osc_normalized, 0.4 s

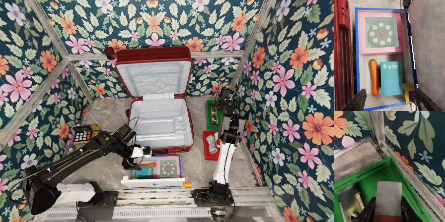R 585 -509 70, 54 -43 -72, -62 -79 0, 37. L 136 70 164, -14 -52 -84, -99 7 12, 69. Camera -135 -72 897, 64 0 -77, -2 -100 -2

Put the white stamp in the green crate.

[0.001, -0.003, -0.089, -0.002, -0.007, -0.009, 1.00, 0.000, 0.000, 0.000, 0.000, 0.000, 0.000, -0.47]
